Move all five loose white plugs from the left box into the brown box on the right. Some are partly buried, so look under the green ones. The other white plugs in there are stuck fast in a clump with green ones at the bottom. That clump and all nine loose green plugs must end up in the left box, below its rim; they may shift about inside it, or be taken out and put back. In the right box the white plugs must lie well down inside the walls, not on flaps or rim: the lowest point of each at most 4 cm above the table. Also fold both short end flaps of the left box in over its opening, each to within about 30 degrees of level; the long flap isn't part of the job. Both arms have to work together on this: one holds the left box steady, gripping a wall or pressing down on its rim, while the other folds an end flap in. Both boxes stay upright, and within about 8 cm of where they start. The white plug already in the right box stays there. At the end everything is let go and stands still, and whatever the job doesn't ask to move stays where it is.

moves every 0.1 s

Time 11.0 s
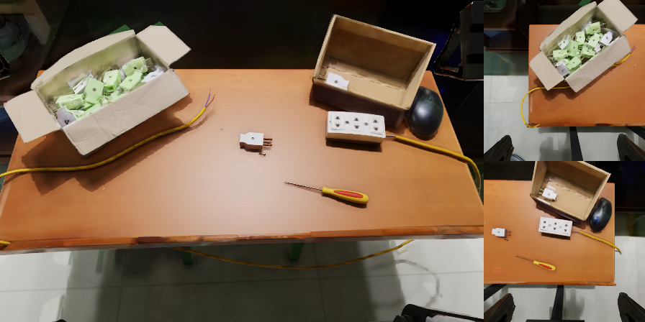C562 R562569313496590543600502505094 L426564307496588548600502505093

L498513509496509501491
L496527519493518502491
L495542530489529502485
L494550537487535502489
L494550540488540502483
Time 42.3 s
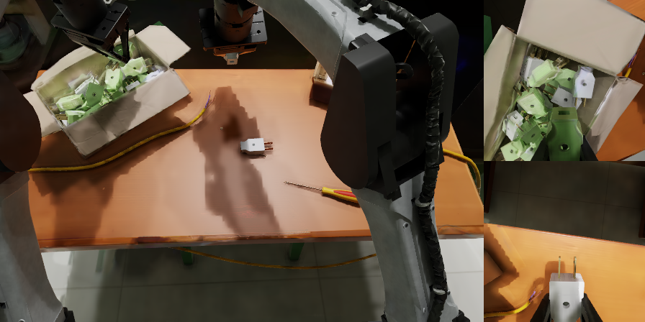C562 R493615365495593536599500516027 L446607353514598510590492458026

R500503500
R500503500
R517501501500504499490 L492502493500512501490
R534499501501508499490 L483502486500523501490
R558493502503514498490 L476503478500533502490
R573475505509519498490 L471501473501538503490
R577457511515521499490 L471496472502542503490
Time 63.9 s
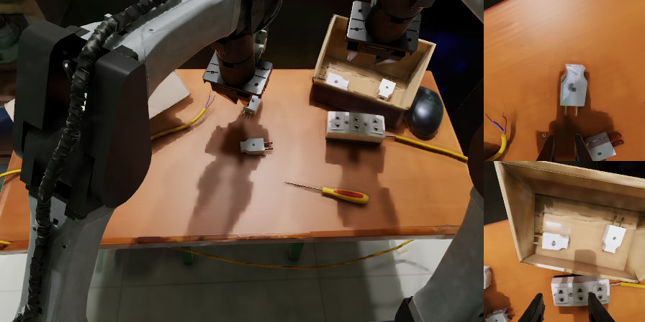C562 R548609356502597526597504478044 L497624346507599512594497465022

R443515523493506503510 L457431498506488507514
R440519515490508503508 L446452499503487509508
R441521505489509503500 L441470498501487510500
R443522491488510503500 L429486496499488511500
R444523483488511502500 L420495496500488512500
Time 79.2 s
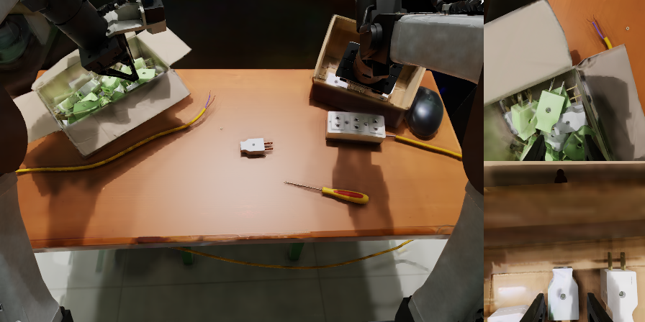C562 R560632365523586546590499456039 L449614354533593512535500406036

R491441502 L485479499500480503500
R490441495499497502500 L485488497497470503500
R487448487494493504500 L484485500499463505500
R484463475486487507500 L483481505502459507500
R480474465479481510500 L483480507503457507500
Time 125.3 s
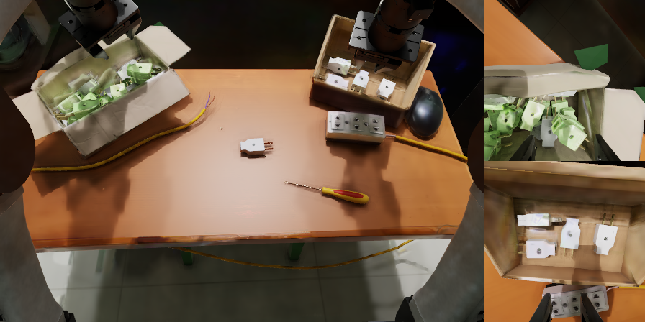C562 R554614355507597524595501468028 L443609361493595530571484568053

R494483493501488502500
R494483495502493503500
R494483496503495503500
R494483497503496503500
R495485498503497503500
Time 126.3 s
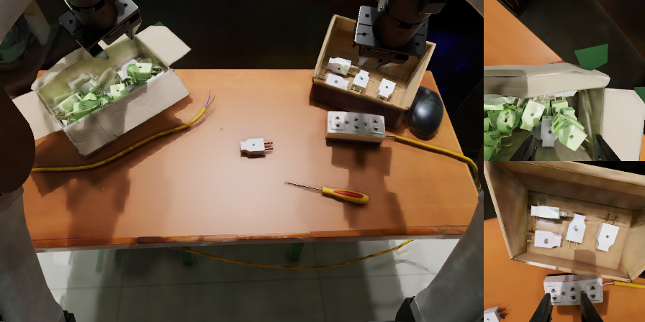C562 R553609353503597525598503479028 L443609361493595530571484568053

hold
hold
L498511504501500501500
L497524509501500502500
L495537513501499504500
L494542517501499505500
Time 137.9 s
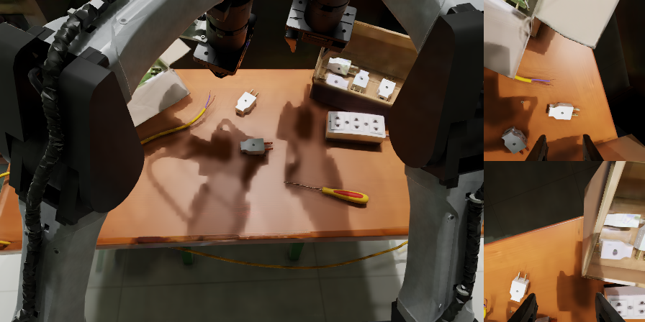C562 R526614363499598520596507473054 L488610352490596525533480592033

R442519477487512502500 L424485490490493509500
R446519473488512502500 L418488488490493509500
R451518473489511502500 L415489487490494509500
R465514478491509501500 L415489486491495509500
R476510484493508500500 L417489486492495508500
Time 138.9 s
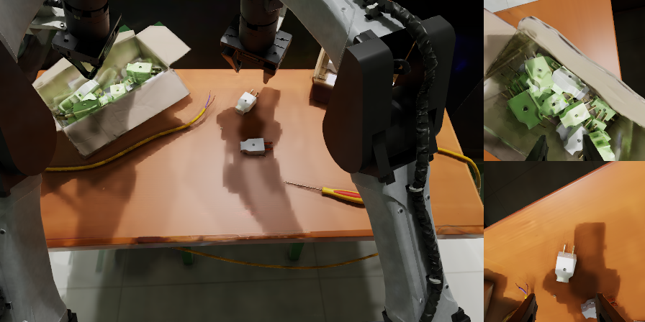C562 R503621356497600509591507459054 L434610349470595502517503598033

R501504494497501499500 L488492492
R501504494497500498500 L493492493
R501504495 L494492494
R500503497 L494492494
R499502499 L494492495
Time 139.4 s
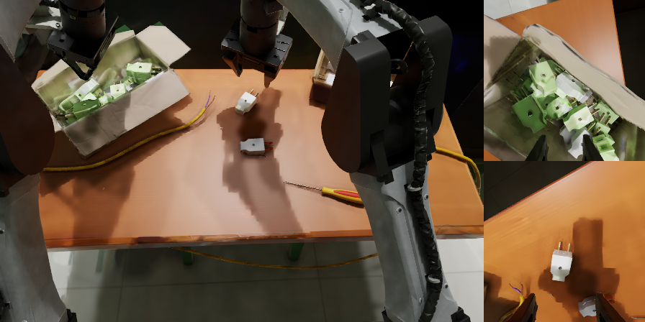C562 R503622354498600506591504458054 L433610348469595501519505598033

L495493495
R499497501 L496493496
R500497502 L497494497
R501498502 L498497499
R501498502
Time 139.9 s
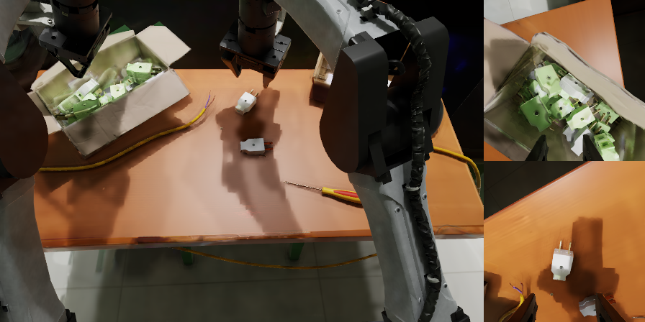C562 R503622354498600505591504459054 L432607347469595502518504598033

R501499501 L500503500
L501503500
L501503500
L501502500
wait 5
R496513499496507502495
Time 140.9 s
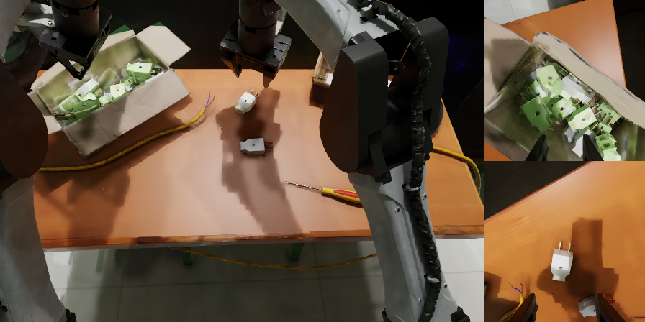C562 R503622354498600506591504458053 L432608347469595501518505598033

R493528497492515503495
R491536497491517504495 L492511499496500505500
R490540496490517504500 L484521497491501511500
R492532496493512504500 L478529495487502516500
R494526497495508504500 L475537494483502518500
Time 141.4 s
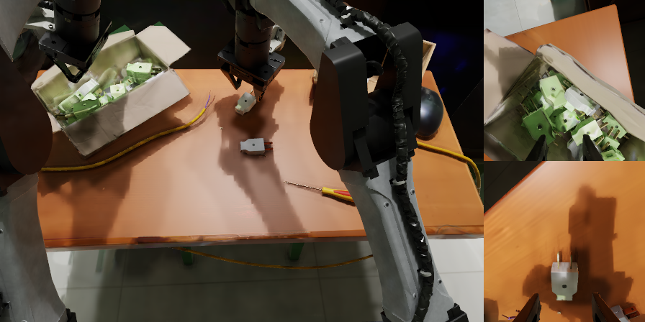C562 R501631354497600499584502445048 L429610347462593498518509598033

R495523497496504503500 L479534492486502515500
R495522498497503503500 L483526491490502512500
R496518498498502503500 L489513494495501508500
R497515496497502502500 L493506500499501505500
R497509498498501502500 L496502503501501503500
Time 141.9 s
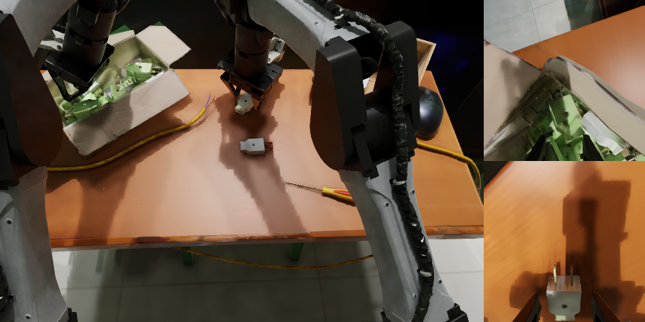C562 R501637353496600498582502443048 L424619343450586487517524595033

R497505499498501502500 L497502502
R497505498498501502500 L498501502
R498505498498501502500 L498499503
R498505498 L499499502
R499505498
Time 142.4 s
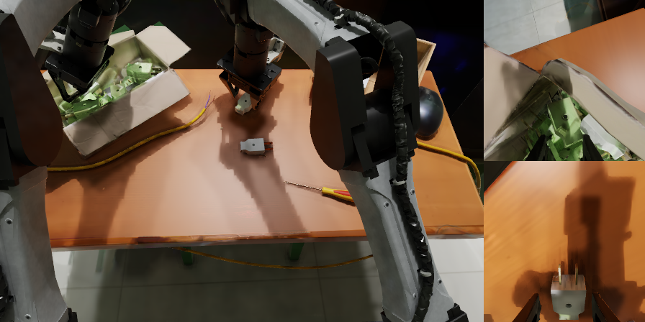C562 R500637354494600498582503442048 L423620343449585487517524595033

R500505497
R501504498
R501503498
R501502499
hold
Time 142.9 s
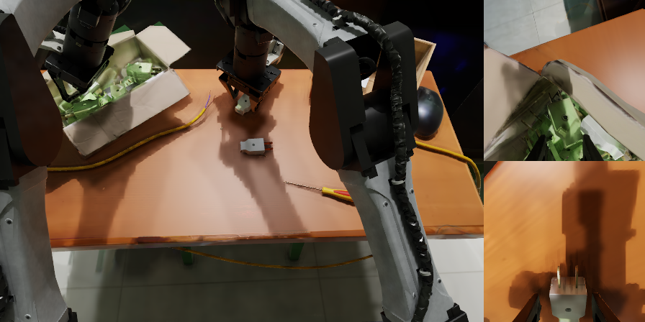C562 R500638353494600497581503442048 L423619344449585488518524595033

hold
hold
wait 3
L500503500
L501504500
L498507499499500501500
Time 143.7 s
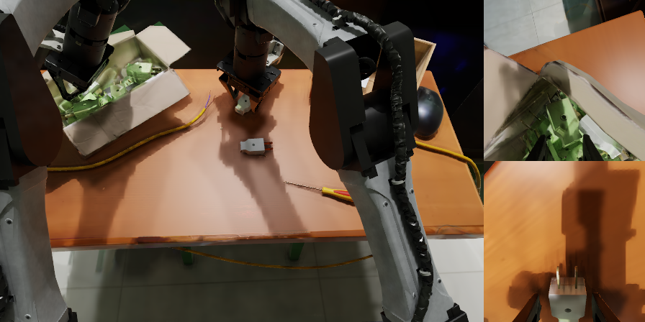C562 R500638353494600497581503442048 L423619344449585488518524596033

L495509499499500503500
L495508498499500503500
L496508496498500503500
L498507496
L498506496
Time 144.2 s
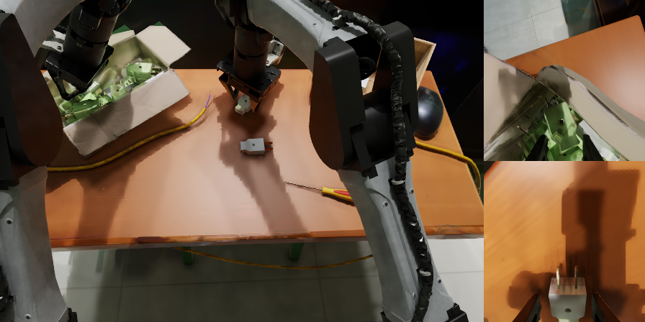C562 R500638353494600497581503442048 L422620345447584489517523596033

L499506496
L499506496
L500506496
L500504497
L500503498
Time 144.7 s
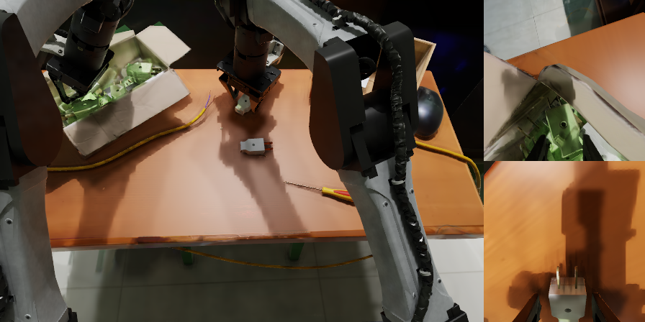C562 R500638353494600497581503442048 L422621344446584488517525595033

hold
L500502500
L500503500
L498504499500500501500
L496504499500500503500
L496503500
L498500501
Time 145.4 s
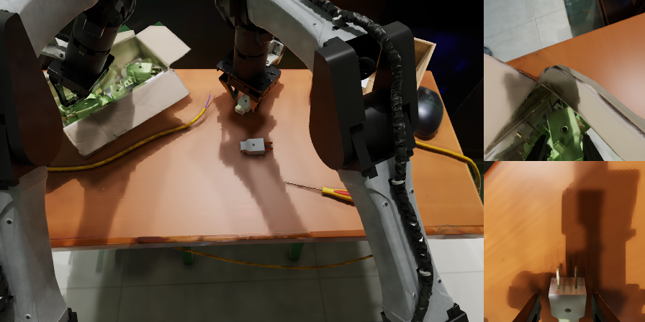C562 R500638353494600497581503442048 L421622343445582487517526595033

hold
hold
hold
hold
R500500500500500500460 L500499500501500500467
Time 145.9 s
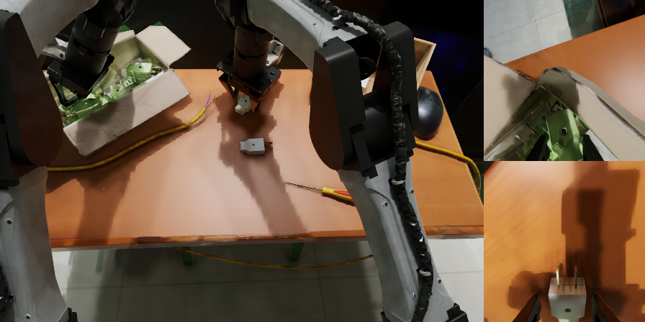C562 R500638353494600496581503442048 L421623343444582488517526595033

R500500500500500500460 L500499500501500500467
R500500500500500500475 L500499500501500500475
R500500500500500500475 L500499500500500499475
R500500500500500500475 L501499500500500499475
R501492499
R501484499
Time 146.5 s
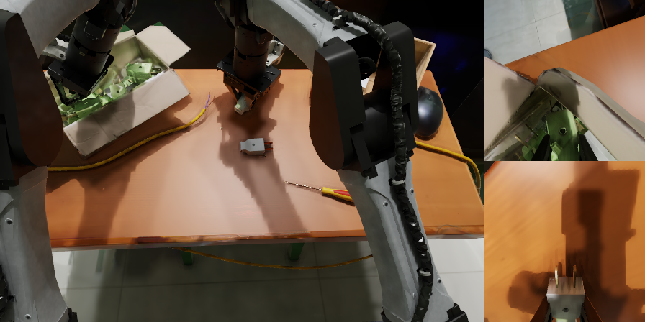C562 R500638353494600496581502442026 L421623343443582488517526595026

R502474499 L501491500
R502465502503500501490 L501482500
R505453503507500503490 L501470500503500500490
R510445500509500505490 L501461500507500500490
R511438502511500506490 L500458498509500501490
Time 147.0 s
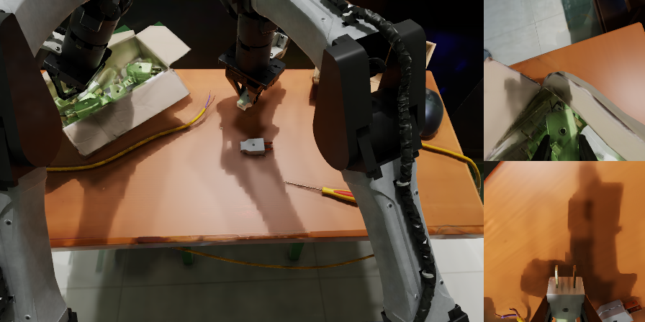C562 R502630351494600496581502442026 L421618344444582490517524596026

R509435506513500507490 L500451499513500502490
R504451507511499506490 L499460499510500502490
R500471503507498504490 L498474498506499502490
R499483501504498502490 L498488498
R499485501504499502490 L499492498
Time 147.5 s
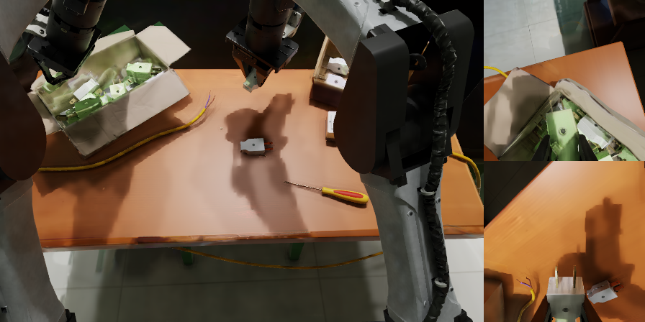C562 R504620352491600503581509442026 L421609344444583497516514598026

R498484502504499503490 L499492499
R498484502504499503490 L499492499
R498483503505499503490 L499492499
R498484503504499503490 L499493501
R498490503503499502490 L500494502
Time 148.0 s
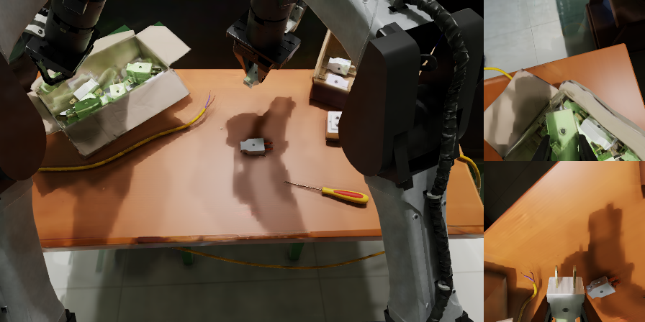C562 R504617352490599505581511443026 L420609343443582496515516598026

R498497502 L501495502
R499501502 L501496501
R499501502 L501498500
R499501502 L501498500
R499501502 L500498500
R500501502 L500498500
R500501502
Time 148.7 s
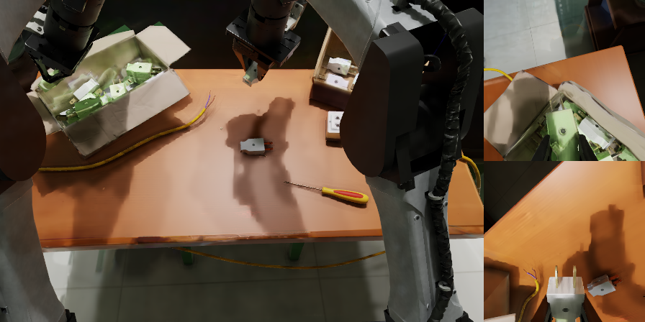C562 R503615352489599506581513443026 L420607344442582497515515598026

R500502502
R500502501
R500503500
R500503500
R500503500
R517501507502499497490 L518503503502507493490
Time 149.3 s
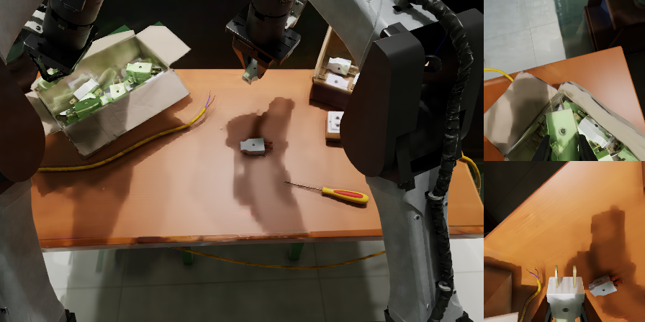C562 R503615353489599507581514444026 L420607344442582498516514598026

R534500513504498494490 L535504505504513487490
R556496522507497490490 L554506507506519480490
R572493527510495487490 L565506511508523475490
R575488525512493486490 L560510513508522475490
R572485522513492486490 L551514514507520477490
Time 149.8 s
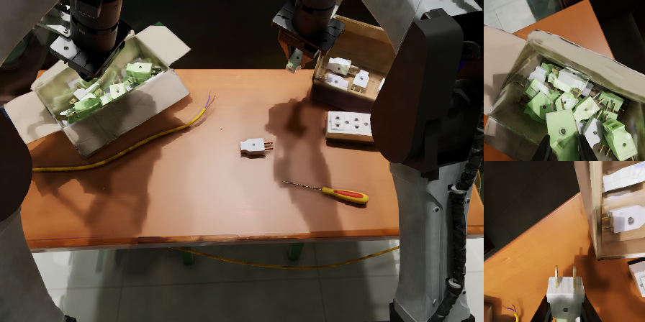C562 R526616362498599513583509446026 L438606344461591515538501592026

R568484511514491485490 L534522515505514483490
R567486504514491485490 L522528515503510488490
R570489496514491485490 L512531515502506492490
R572490498516491485490 L506532515502504494490
R563495499516492486490 L504525512501503495490
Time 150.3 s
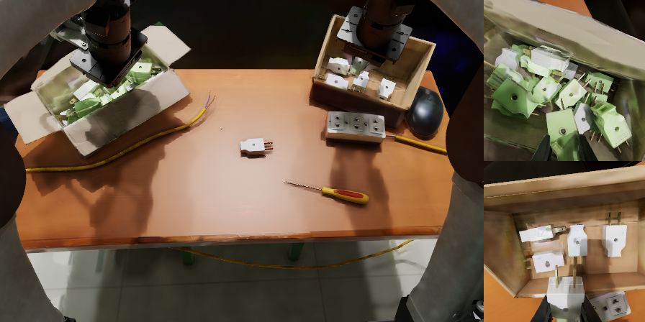C562 R555617358510597523588502453026 L443613346472594521546494589026

R551498502515492487490 L504520510500502496490
R533505504512493490490 L503516508499502496514
R521510504510495493490 L503516506499501497509
R514515501508496495490 L502516505498501497507
R511517499507498496490 L502516504498501497500
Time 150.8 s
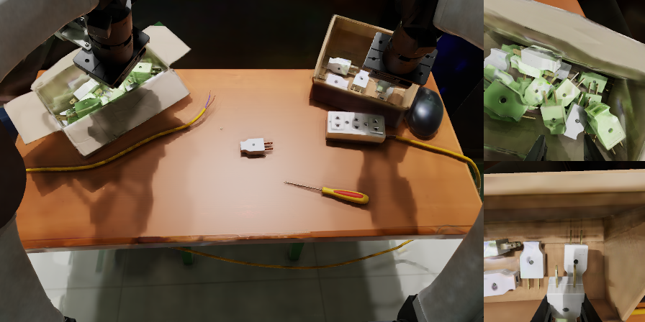C562 R566625355516594530591498458026 L444614348473594523547492588034

R511515499507499497490 L501516502497501497500
R509511501507500498490 L500513501498501498500
R506502503507500498490 L500507500
R503495505507500498490
R502491505506500498514
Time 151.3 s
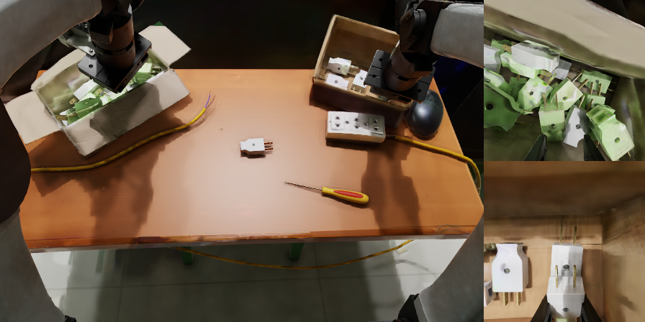C562 R569631354517593532591498459026 L445618348476595521548492588034

R502492503504500499512
R502492501503500499511
R501492501503500499500
R501493500503500499500
R501496500
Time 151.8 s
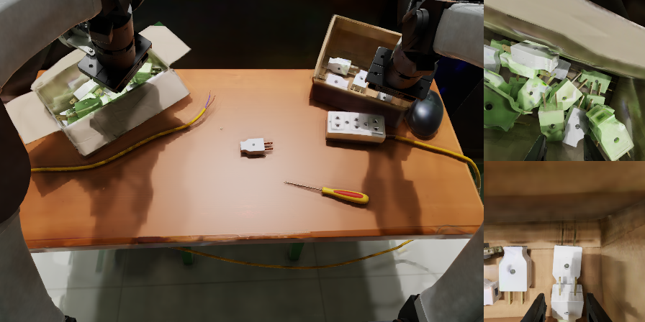C562 R569629355517592535591499459038 L445618349476595521548492588034

hold
hold
R501502499
R501502499
R500502499
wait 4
R497489503 L502489497
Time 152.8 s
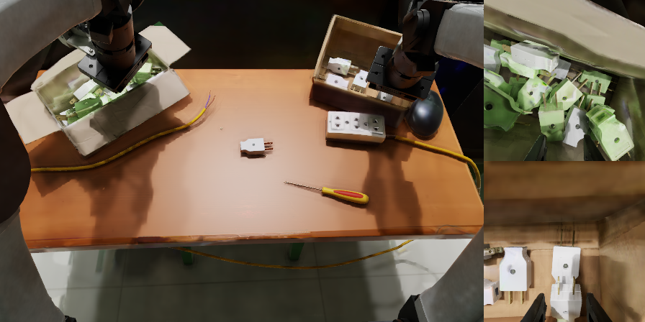C562 R569629355518592536591499459038 L445618349476595521548492588034

R494476507 L504478495
R490464511 L500473494500502499500
R488456514 L494468496501504498500
R480464505497497502500 L480472497502511495507
R476475495492495503500 L466473498502516491507
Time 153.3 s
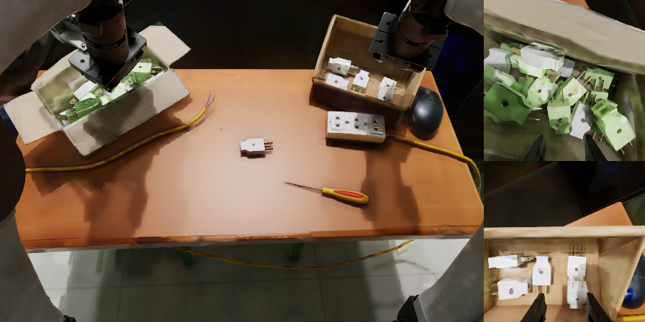C562 R566615361517590539592499461038 L441614347479596519552495585038

R469486484487490506500 L454476500503521489511
R462491478485485508500 L453481499502525488507
R462497478485484509500 L468486501502525489507
R465500479486485508500 L482487503503523491500
R476502485490489506500 L497486505504517494500
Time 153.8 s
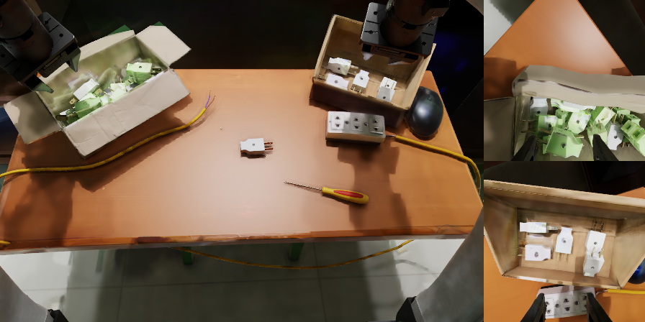C562 R556609355507595531596501474038 L422611345494598520566489574050

R484504490492493505500 L505487507504512496500
R490505494494496504500 L507489506504507497500
R491504498496497503500 L506489506503504497500
R492504500497498503500 L505489506503503498500
R492504500497498503500 L504489506503502498500
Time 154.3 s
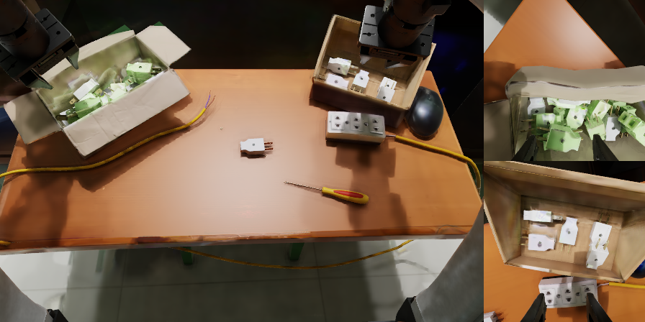C562 R555609353505596527597502477038 L423610346497597522571486569050

R493504500498498502500 L503493505503502499500
R495503499 L502497502
R497501500 L501498501
hold
hold
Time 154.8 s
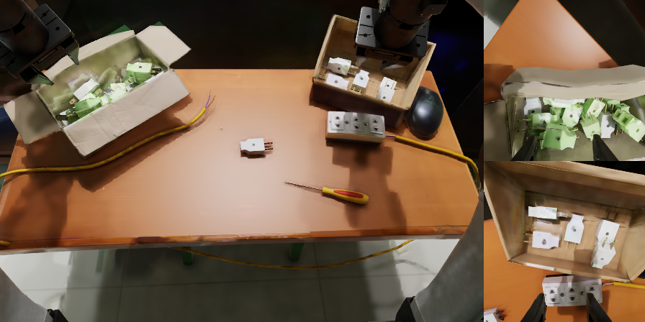C562 R553610353503597525598503478038 L423609346499597523572485568050

hold
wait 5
L501512506501500499500
L503526511502501497500
L504535513502502497500
L504541512501502496500
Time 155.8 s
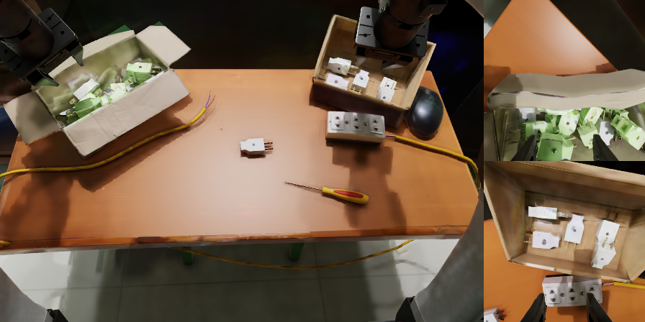C562 R553610353503597525598503478038 L424612348500597526572482567050

L503537512500502497500
L502533510
L502529507
L502528503
L502524501
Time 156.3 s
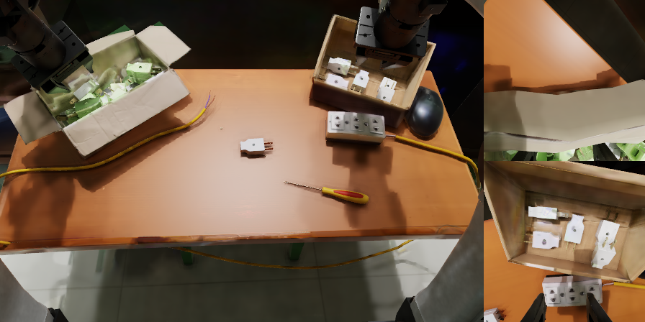C562 R553610353503597525598503478038 L424620351502596528573479566050

L502520500
L502517499498501498500
L502516498497501498500
L502514497497500499500
L501509498
